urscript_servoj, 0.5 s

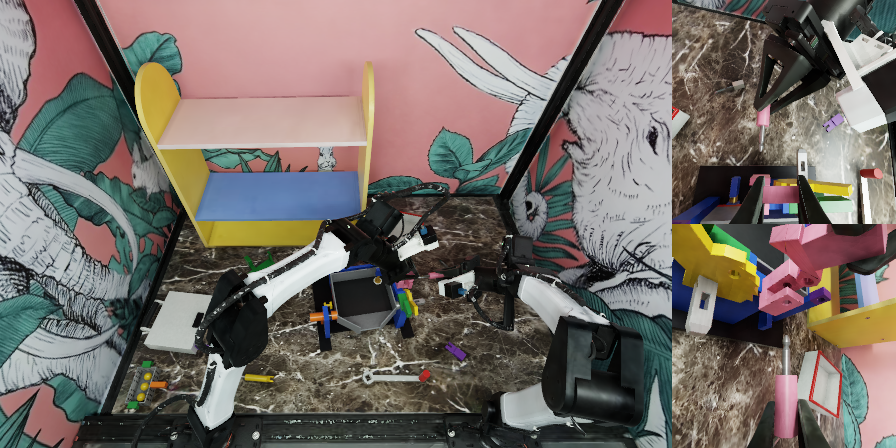R joints -12 84 49 -26 -54 -114, 331 -232 137, 42 74 -53, 70 11 71, 14. L joints -48 118 108 -42 25 21, 306 -144 198, 5 -71 -70, -98 -17 10, 22. Camera -112 36 878, 64 0 -77, -1 -100 0
servoj([-0.2021, 1.4709, 0.8575, -0.4517, -0.9503, -1.9826]) # right
rq_move(216) # right
servoj([-0.8381, 2.0602, 1.8920, -0.7287, 0.4406, 0.3745]) # left
rq_move(196) # left

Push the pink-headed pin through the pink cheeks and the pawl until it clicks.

rq_move(255) # right
servoj([-0.8383, 2.0498, 1.8276, -0.6111, 0.4557, 0.3422]) # left
rq_move(255) # left
